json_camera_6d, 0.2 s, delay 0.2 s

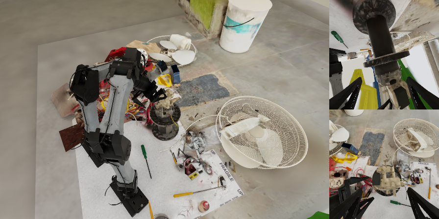R -25 -87 757, 58 17 79, 50 69 -52, 95. L -73 -49 896, 68 73 6, 71 -68 18, 95. Camera 893, 0 -60 -80
{"right": {"position": [-0.025, -0.087, 0.757], "rotation": [0.637, -0.702, -0.317, 0.502, 0.691, -0.521], "gripper": 0.095}, "left": {"position": [-0.073, -0.049, 0.896], "rotation": [-0.173, 0.083, 0.981, 0.709, -0.681, 0.183], "gripper": 0.095}}

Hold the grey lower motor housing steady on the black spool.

{"right": {"position": [-0.024, -0.087, 0.754], "rotation": [0.634, -0.702, -0.324, 0.493, 0.689, -0.531], "gripper": 0.095}, "left": {"position": [-0.061, -0.045, 0.893], "rotation": [-0.251, 0.423, 0.871, 0.627, -0.615, 0.479], "gripper": 0.095}}
